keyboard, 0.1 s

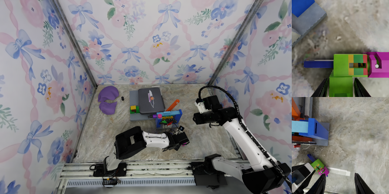R 329 688 369, -8 91 41, 98 1 19, 48. L 201 869 290, 32 87 38, 77 -1 -63, 42. Camera 900, 0 78 62, 100 0 0

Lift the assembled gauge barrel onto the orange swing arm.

R> x1 L> a1 r4 s1
